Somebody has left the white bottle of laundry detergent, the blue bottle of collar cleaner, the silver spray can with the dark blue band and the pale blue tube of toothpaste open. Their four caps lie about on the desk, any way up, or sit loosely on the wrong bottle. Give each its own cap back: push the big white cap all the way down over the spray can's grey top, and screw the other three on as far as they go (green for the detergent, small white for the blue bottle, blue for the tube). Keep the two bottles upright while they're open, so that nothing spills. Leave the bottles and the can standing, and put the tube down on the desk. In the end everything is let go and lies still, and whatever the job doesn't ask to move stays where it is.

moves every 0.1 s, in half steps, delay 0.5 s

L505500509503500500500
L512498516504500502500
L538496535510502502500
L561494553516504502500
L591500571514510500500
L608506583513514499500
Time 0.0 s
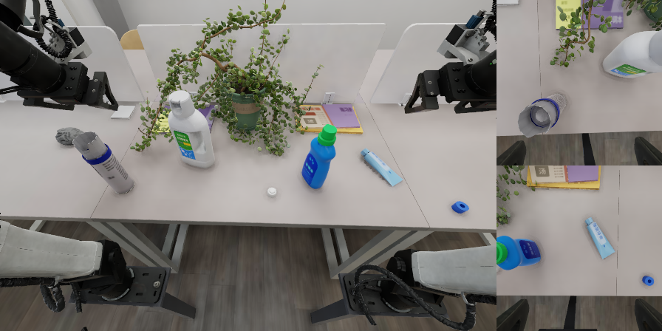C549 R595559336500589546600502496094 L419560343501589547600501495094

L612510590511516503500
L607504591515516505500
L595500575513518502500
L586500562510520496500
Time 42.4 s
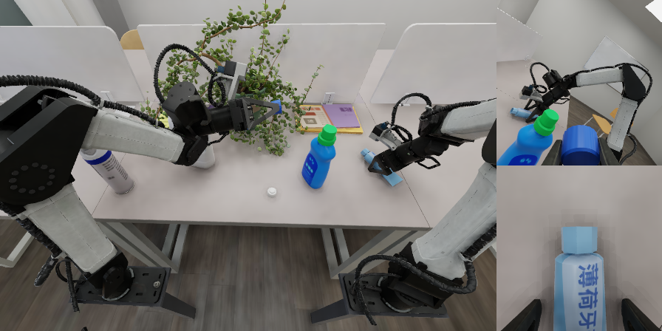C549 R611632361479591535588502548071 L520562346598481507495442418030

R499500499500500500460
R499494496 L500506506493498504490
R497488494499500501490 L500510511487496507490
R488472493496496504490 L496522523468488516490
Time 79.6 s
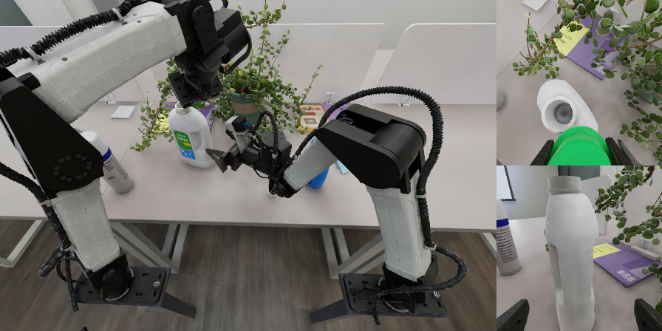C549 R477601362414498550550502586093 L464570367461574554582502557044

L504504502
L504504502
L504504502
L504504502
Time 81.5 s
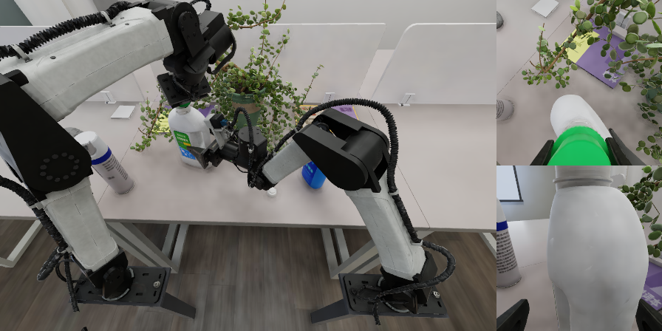C549 R461602366411497546546501589093 L456572369457574552581506558044

R503506506 L504500507506502495490
R503504506 L501504504504502496490
R503504506 L501506501
R504504507 L501506501
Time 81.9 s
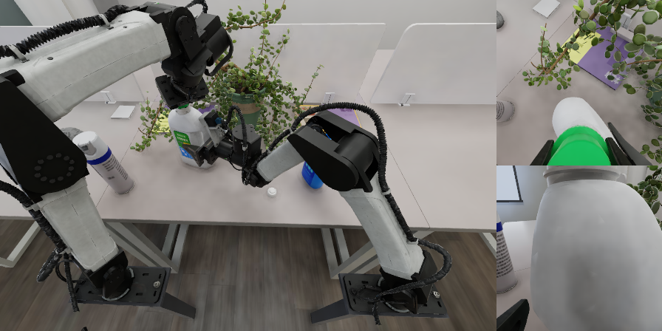C549 R458602368411496545545501589093 L455573370457573552581506559044

R503504506 L501506499500502497490
R503504506 L500512497496502498490
R501504504 L500514497
R500504503499502499460 L500512497
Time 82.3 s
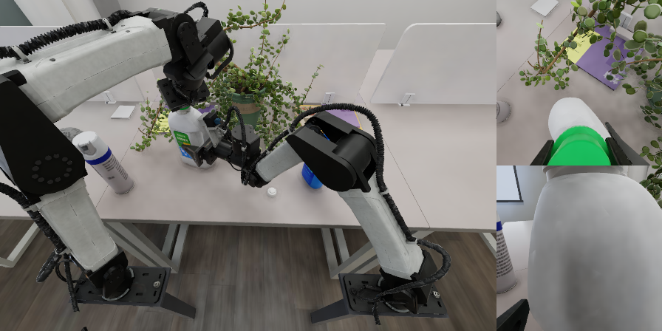C549 R457602368411496545545501589093 L455575370457573553581505559044

R499502501499502499460 L500512497
R500502500499500499460 L500512497
R500500500500500500460 L500512497
R500500500500500500460 L500512497
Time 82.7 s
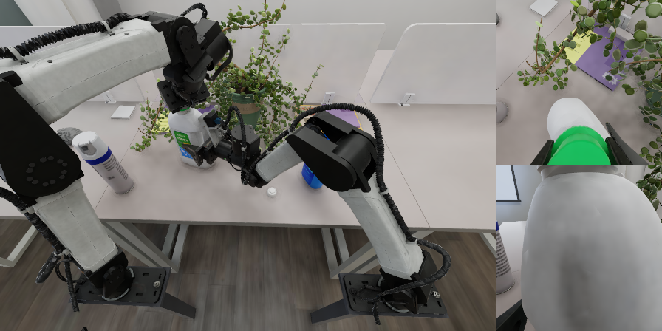C549 R458602369412496547547501588093 L455576370458573554581503559044

R500500500500500500460 L500512497494502500490
L501512499494502500490
L500512497494502500490
L501512499494502500490
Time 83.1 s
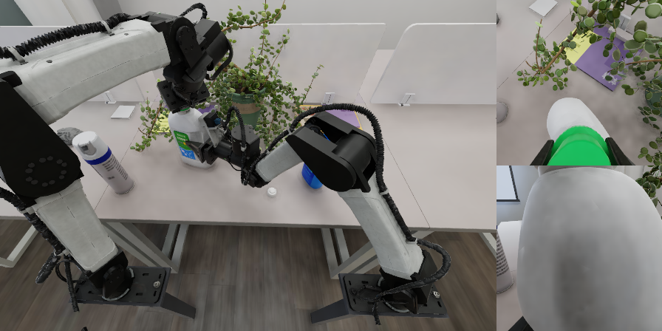C549 R458603369412497547547501588063 L455576370458572554581503559044

L500510497494502500490
L500510497494502500490
L503510497
L500510497
L500510497
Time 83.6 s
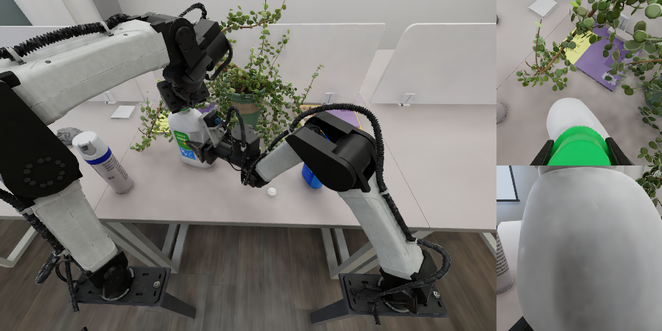C549 R458603369412497547547501588063 L455576370458572555581502559044

L500510497
L500510497
L500510497
L500510497
L500510497
L504508504499506499507
L510508510501512499500
L517508515501528499500
L521508519501542499500
L528508521500560500500
L532508522500572503500
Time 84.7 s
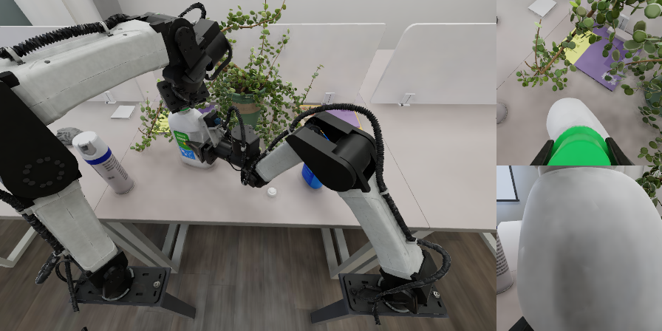C549 R458603369412497547547501588063 L455576370458572555581502558044

L536508518500586503500
L541510514498598504500
L542514504497608506500
L543516496497616506500
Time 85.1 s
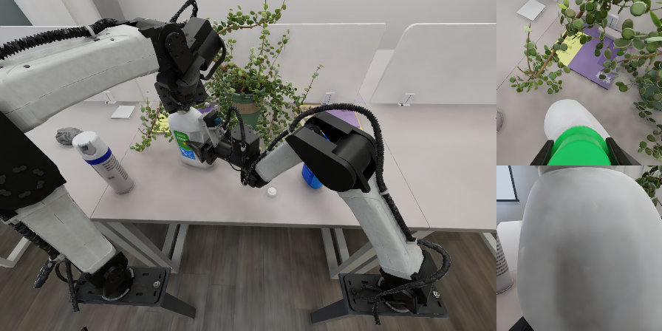C549 R458603369412497548548501588063 L455576371466572561588501548044

L540520484494622505500
L539524474494626505500
L535526464493624504500
L531528457491622503500
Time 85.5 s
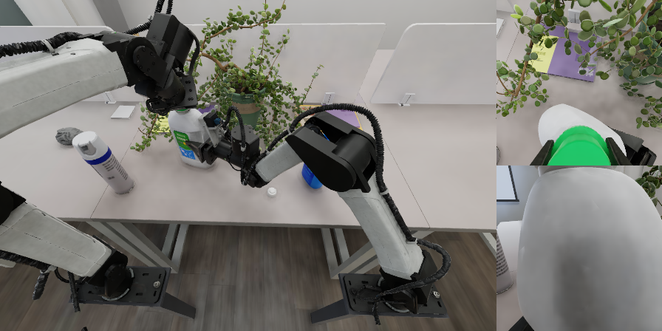C549 R458603369412497548548501588063 L456576371491572569599501512044

L524526453489616502500
L519528447484612504500
L513524447484602504500
L510518447484594501500
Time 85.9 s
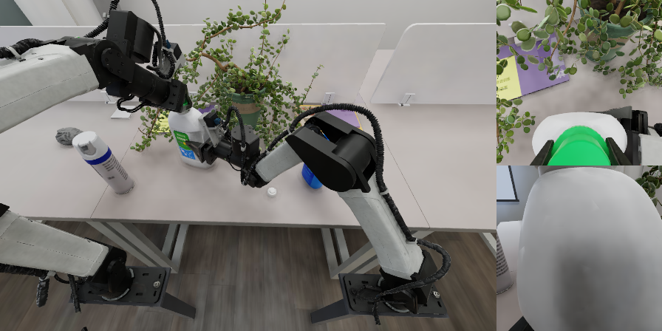C549 R458603369412497548548501588063 L458576371527572564591502459044

L506512451483580499500
L503506453482568498500
L498510477489544502500
L494512500496526507500
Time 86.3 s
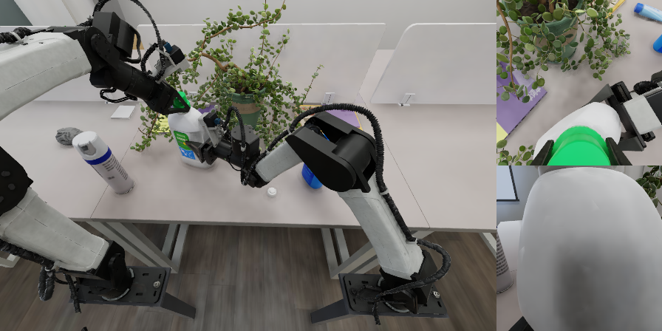C549 R458603369412497548548501588063 L459577370556572541556503417044

L496512501497512508526
L493512501495506510526
L496506501497502508516
L500494503
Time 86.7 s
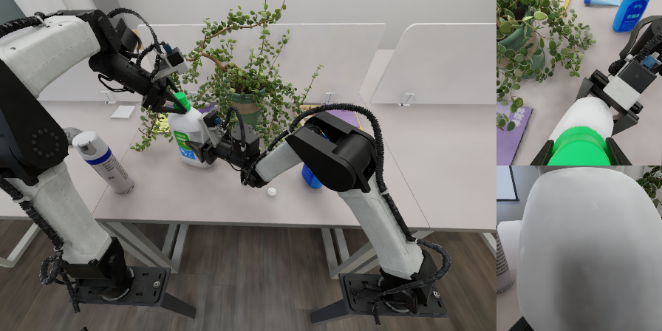C549 R458603369412497547547501588063 L459577369568571516522501402044

L503488506
L503488506
L504488513504492502500
L505490517506486500500
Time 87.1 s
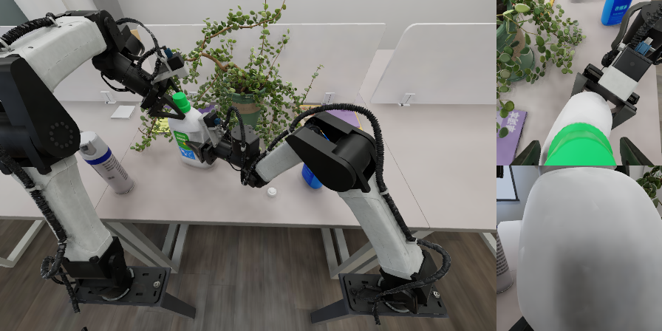C549 R458603369412497547547501588063 L458580368568572509514499401069

L503488527507468499500
L502482537511452498500
L497466541516432496500
L497446544523420495500
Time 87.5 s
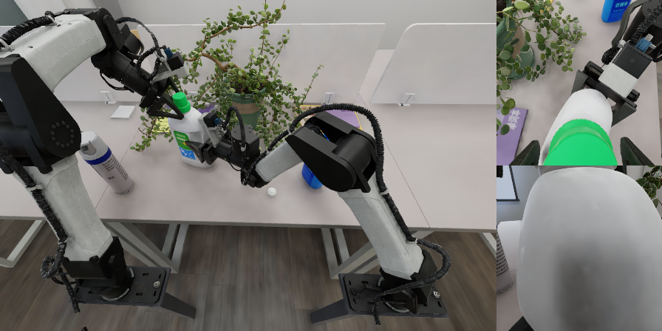C549 R458603369412497547547501588063 L458579368567574509514500401070

L494444541521404494500
L492446544520394495500
L485454539517384495500
L478458537517378495500
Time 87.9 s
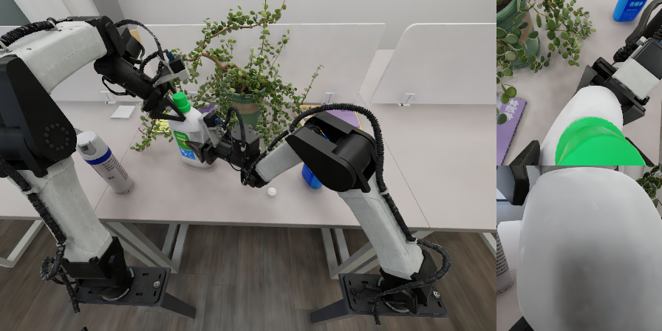C549 R458603369412497547547501588063 L457583370564575516528496404070

L471466527517374495500
L467470523517374495500
L467472520519378496500
L466476516518382499500
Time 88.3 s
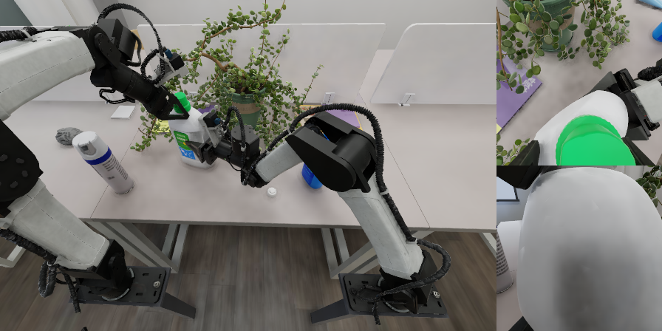C549 R458603369412497547547501588063 L456581369550577540564498423070

L466476516520392503500
L464476512521402508500
L481478518518430502500
L498480521517456498500
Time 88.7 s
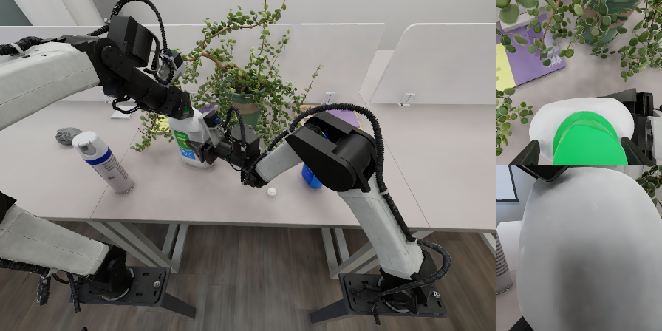C549 R458603369412497548548502588063 L456580368521579557594501465070

L498482518514474498500
L498480516514482498500
L495480513513486499500
L495480513513488499500
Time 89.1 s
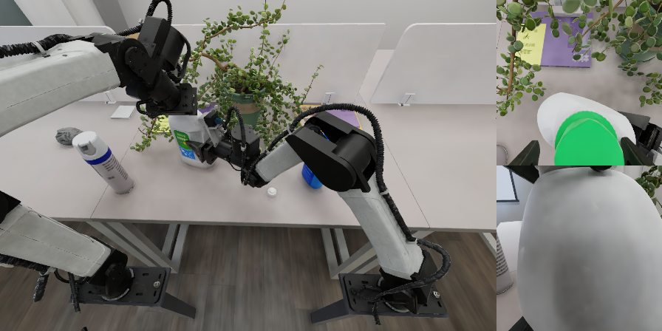C549 R458603369412497548548502588063 L456579368493578562600504507070

L495480513513490502500
L495480513513490502500
L498480513511492500500
L500482511510494499500
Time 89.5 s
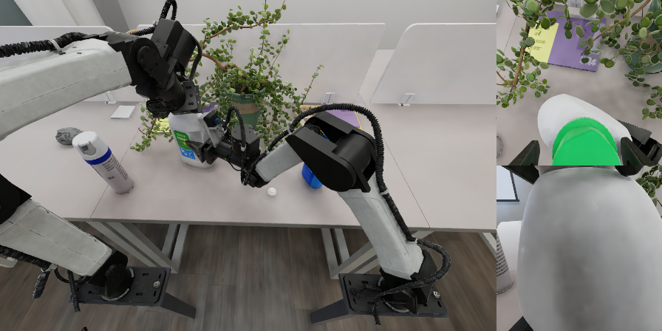C549 R458603369412497548548501588063 L456580369486577562598503518070

L503486509509498497500
L505490506506500497500
L507492507506502497500
L508492506504502496500
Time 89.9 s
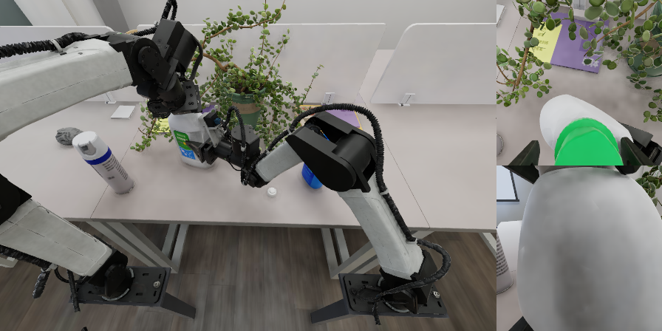C549 R458603369412497548548501588063 L455579369484576563598504521070

L505494506
L504496502
L503498500
hold
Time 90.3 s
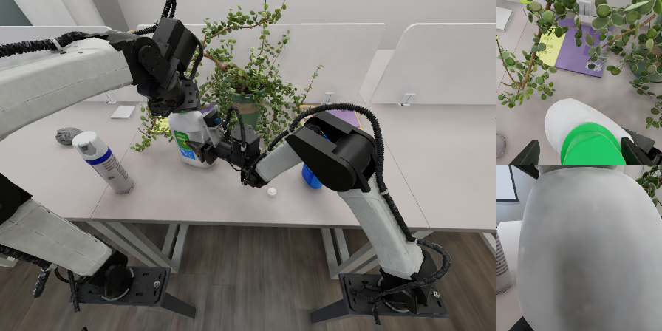C549 R458603369412497548548501588063 L454578370481574564597504523070

hold
hold
L504500499
L510500499
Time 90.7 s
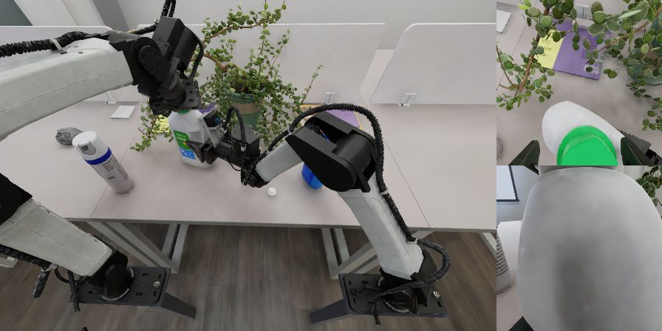C549 R458603369412497548548501588063 L455577371482573566597503523070

L510500499500502500495
L507500499500502500495
L503500500500500500494
L501500501500500500494
L501500501500500500494
L501500501500500500494
L501500501500500500494
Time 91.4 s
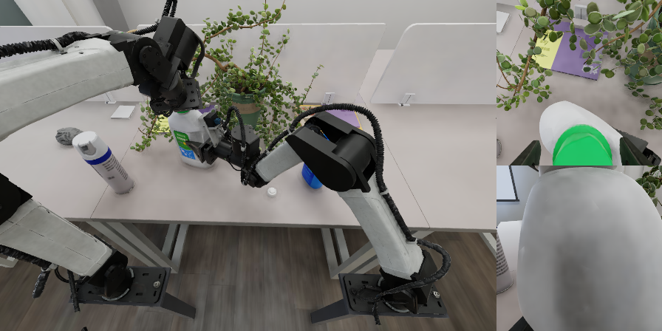C549 R458603369412497548548501588063 L456577371483573566597503522067

L501500501500500500494
L501500501500500500494
L501500501500500500494
L501500501499500499494
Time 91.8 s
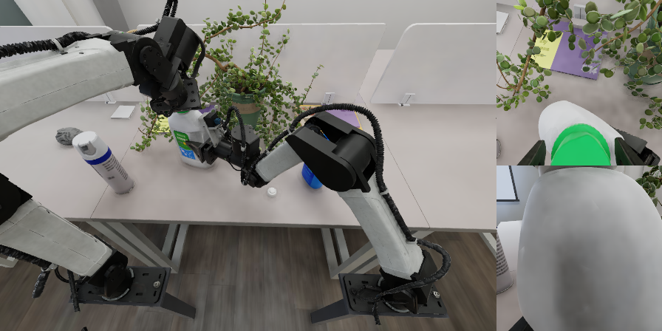C549 R458603369412497548548501588063 L456577371483573566597503522059

L500502500499500499494
L500504500497500500494
L500506500497500500494
L500506500497500500495
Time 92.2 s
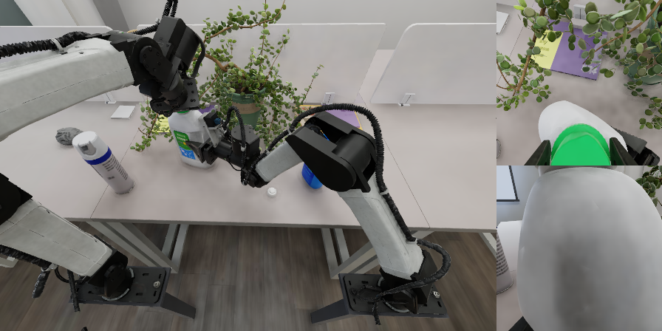C549 R458603369412497548548501588063 L456577371483573566597503522050

L500506500497500500495
L500510497496500501507
L499514496
L503514497496506501500
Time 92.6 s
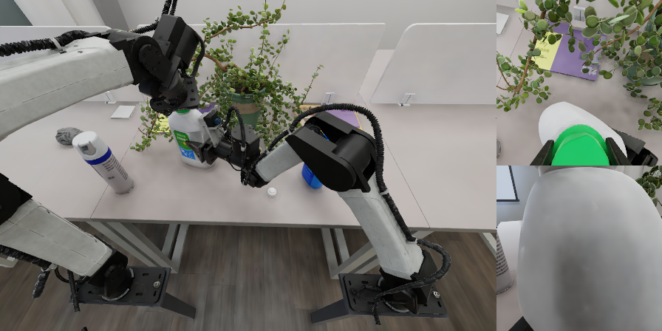C549 R458603369412497548548501588063 L456576371483573566597502522044

L507514502496514501500
L516514502497534503500
L523512504499552501500
L531514498499574499500
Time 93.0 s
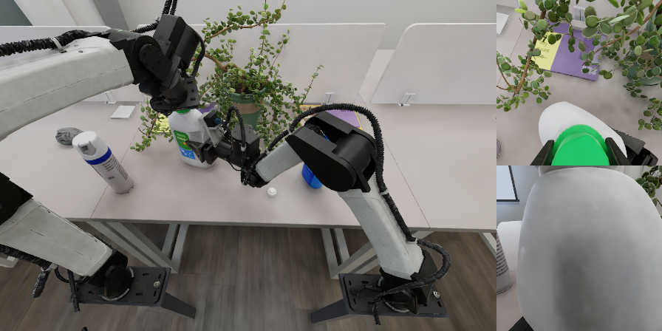C549 R458603369412497548548501588063 L456576371483573566597502522044

L536514494497592500500
L537516484497606500500
L540518476497618500500
L538520467497624500500
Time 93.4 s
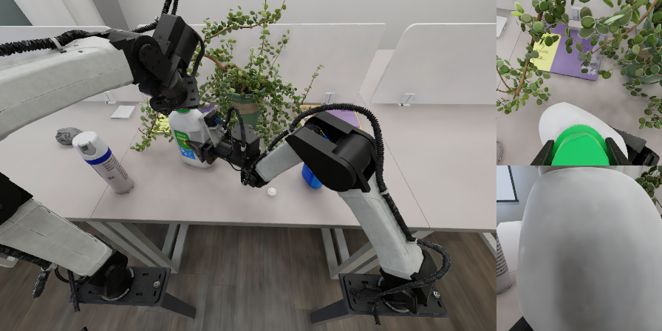C549 R458603369412497548548502588063 L456576371485573567598504517044

L537522457497630500500
L530520450496630498500
L526520443493628498500
L522518438492622497500
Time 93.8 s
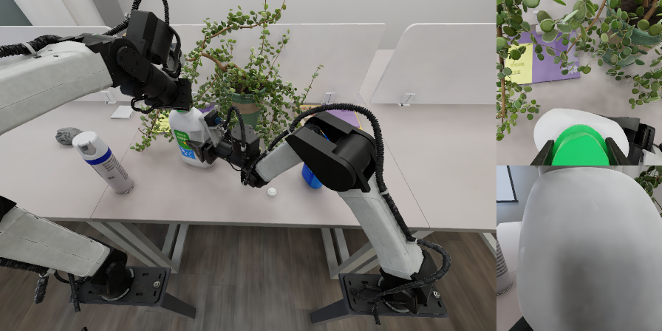C549 R458603370412497548548502588063 L457576371511574566598503481044

L518514437490616495500
L513510438489602491500
L512506440489594485500
L505508465496568490500
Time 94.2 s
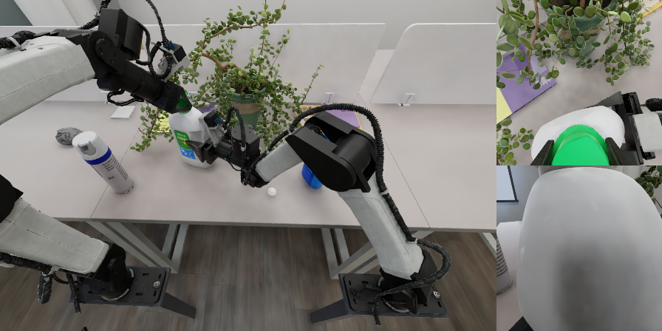C549 R458603369412497548548502588063 L459577371543574551575502434044

L497508494506544495500
L496508496506524497526
L493508493503514497526
L493508490500508497515
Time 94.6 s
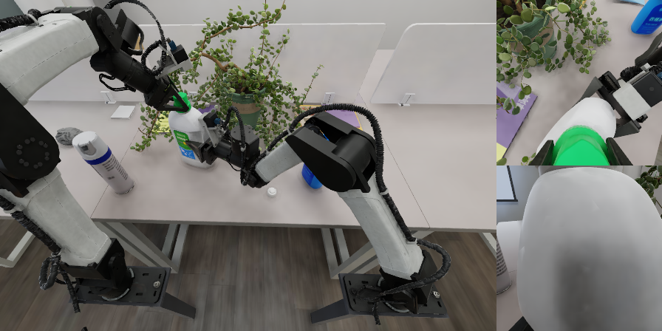C549 R458603369413497548548501587063 L459577370561576524537500407045

L495504489497506497500
L496504490496504496500
L496504490496504496500
L497492491496502496500
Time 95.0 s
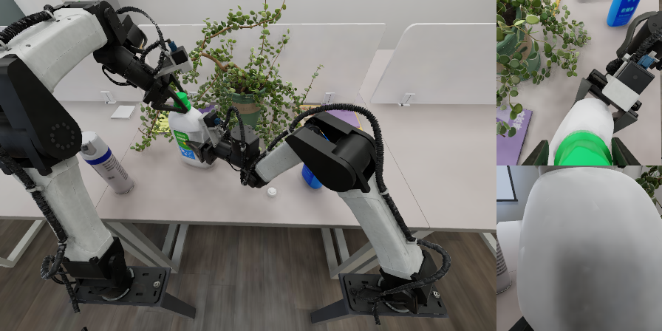C549 R458603369413497548548501588063 L460577370566574512517502401062

L500478489496502496500
L505478487493502496500
L505484485493502496500
L505496482490500495500
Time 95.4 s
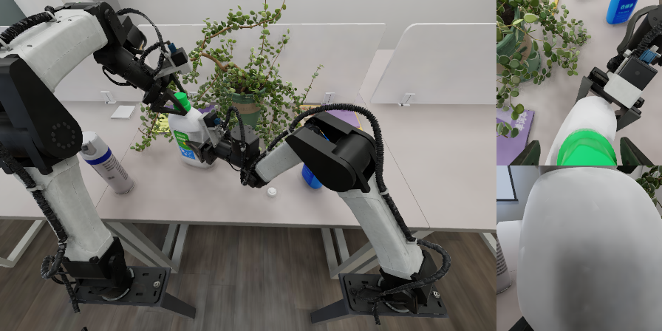C549 R458603369412497548548501588063 L460577370566574513514504401069

L505502482490500495500
L506502483490500495500
L506502483490500495500
L505502485490500495500
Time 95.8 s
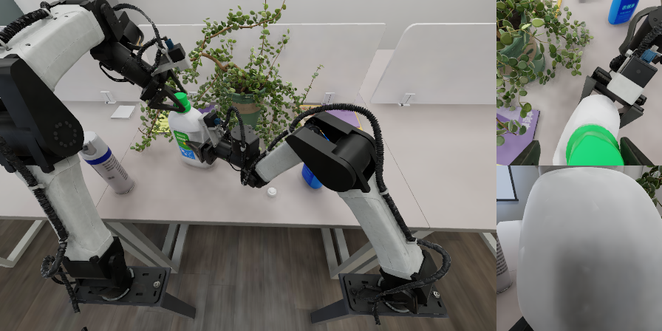C549 R458603369412497548548501588063 L459575371566574514514507401069

L503502489492500497500
L500502492493500498500
L502504496
L500504500
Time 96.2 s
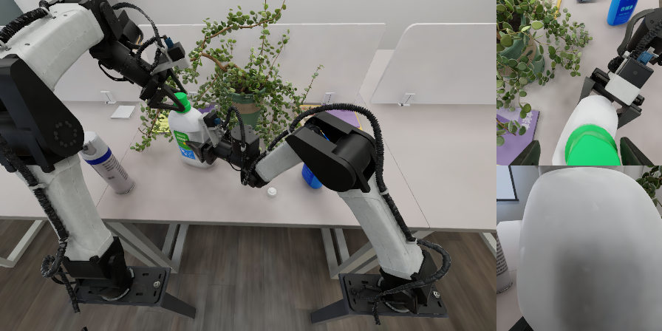C549 R458603369412497548548501588063 L459575371566574513513506401069

hold
hold
hold
hold
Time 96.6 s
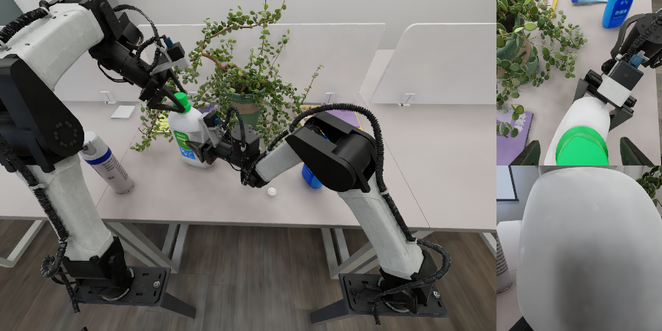C549 R458603369412497548548501588063 L460575369567573510513502401069

hold
hold
R500500500499500501532
R500500500497500500532
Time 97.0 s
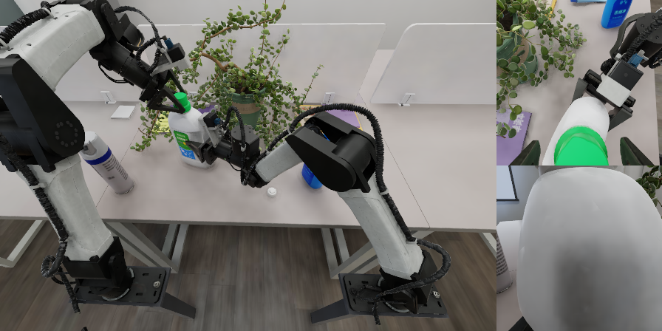C549 R458603369412497548548501588063 L460575369567573510513501401069

R501500501497500500527
R503500506
R503500506
R501502504
R507496502501504501500 L494492500506500503500
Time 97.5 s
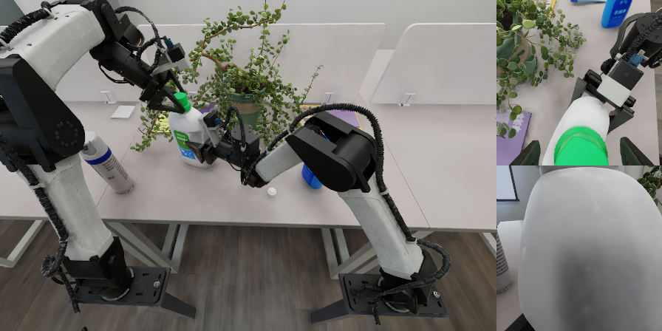C549 R457603369412497547547501588080 L460575369567573510513501401069

R513492499 L490484498508500503500
R532484487503502503500 L482468495515500505500
R550472475507502504500 L473452492520502506500
R565460464503502503466 L468432492528502504500
R573430464503504503466 L466416493535500503500
R575438468489506491483 L476432489530502502500
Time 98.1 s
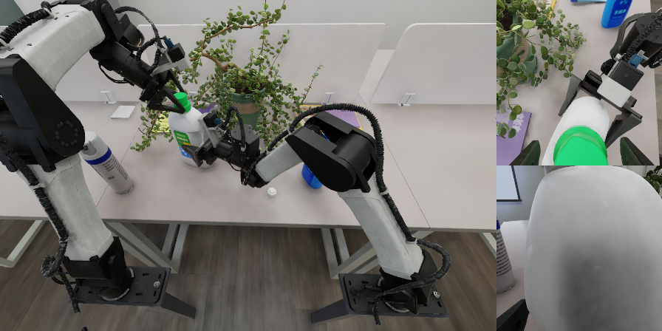C549 R457603368411497546546502589093 L459575369567573510513501401069

R570472467474508475500 L489442485523502501500
R576514461455512457500 L499454484517504501500
R588548456441518443500 L503462486514504500500
R605560443437522433500 L503462486514504500500
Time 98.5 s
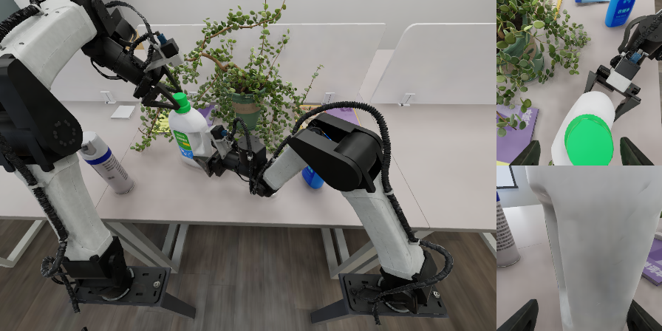C549 R465612363412508547547505588069 L456572370567573514514506401069

R620560435436524429500 L502462487514502500500
R635558428440524427500 L502466487511502500500
R644556423443524425500 L502474490508502500500
R654548422447524423500 L502488496
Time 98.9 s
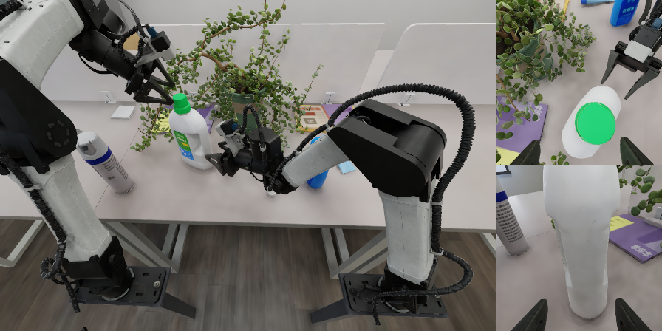C549 R475608356415524547550510586060 L453569370567572518515512402069

R660532425450524423500
R655506429457522428500 L500508503
R651488430461520432500 L500508503
R612470456479516454500 L500508503
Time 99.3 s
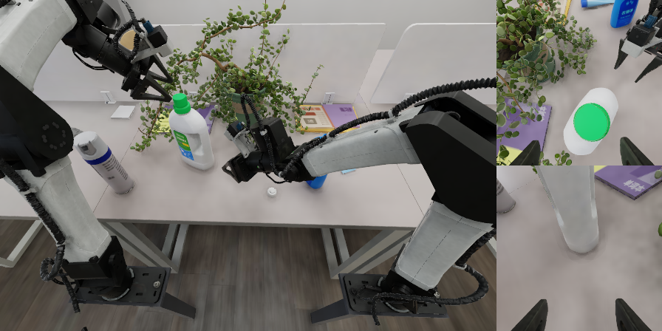C549 R490614347432561541562517577060 L453564369567571521514517402069

R576458481497512476500 L500508503
R544458497505508490500 L500508503
R527462505507506496500 L500508503
R518472505506504497500 L500508503
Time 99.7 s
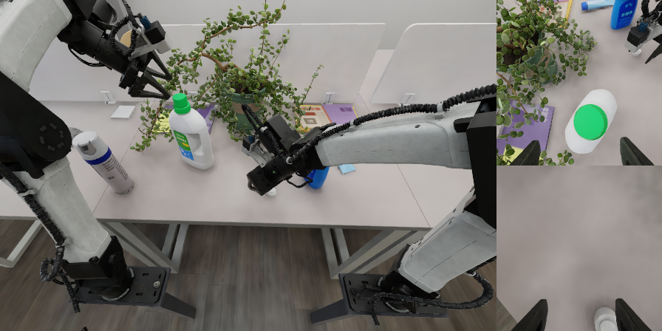C549 R510621336463589526573511567060 L453563368567571522513518403069

R515476505504504496500 L500508503
R514476506506504497500 L500508503
R514474506506504497500 L500506503
R510476507507504499500 L500506503
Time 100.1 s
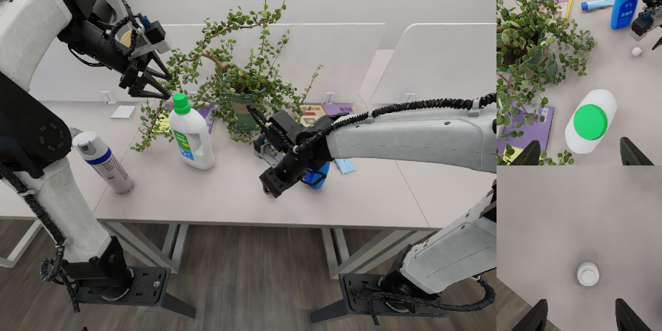C549 R520619331475594522577506563060 L453563368567571522513518403069

R507480507 L500506503
R503488506 L500506503
R500496503 L500506503
L500506503
